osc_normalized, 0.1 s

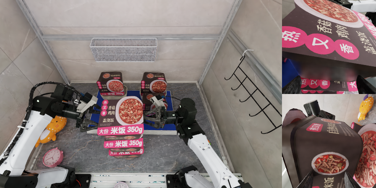R 193 -83 345, -6 100 0, 13 1 -99, 49. L 189 104 350, -5 -93 -36, -97 -4 24, 83. Camera -110 -73 875, 64 1 -77, 1 -100 0

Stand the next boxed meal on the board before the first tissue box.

[0.039, 0.014, 0.042, 0.006, -0.092, -0.006, -0.01, 0.038, 0.013, 0.037, -0.027, -0.090, 0.008, -0.78]
